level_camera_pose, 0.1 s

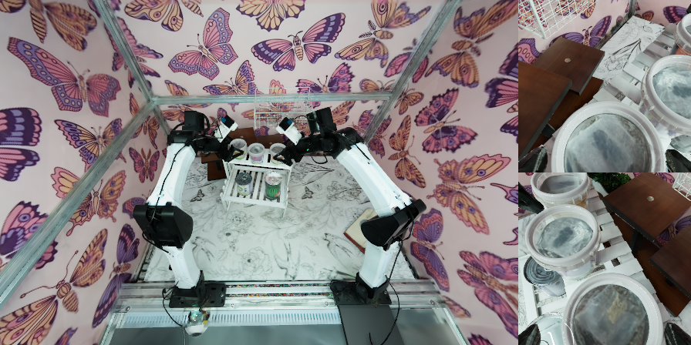R 83 456 487, -69 60 41, 50 -1 87, 86. L -100 467 526, 72 52 46, 54 -1 -84, 84. Camera 803, -1 77 64, 100 1 0
R521614372431560541550499587086 L475617382572552546554499416084

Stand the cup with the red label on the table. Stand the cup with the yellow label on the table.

R518619375432561540551501586086 L477619383571552547556498417086
